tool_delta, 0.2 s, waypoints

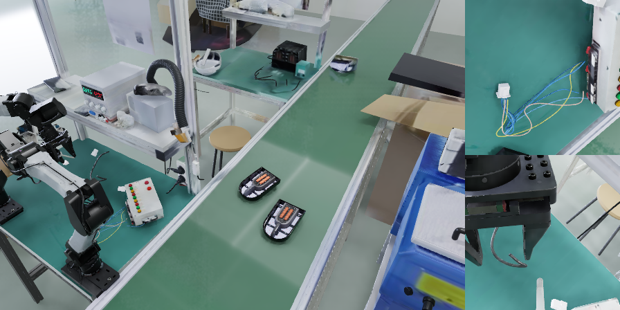R -601 694 914, 2 45 89, 92 -36 16, 24. L -625 790 1020, 42 90 -12, 89 -38 26, 47. Camera 1018, 0 60 80, 100 -1 0

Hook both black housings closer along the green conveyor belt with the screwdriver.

R512471517508499489476 L500500500500500500501
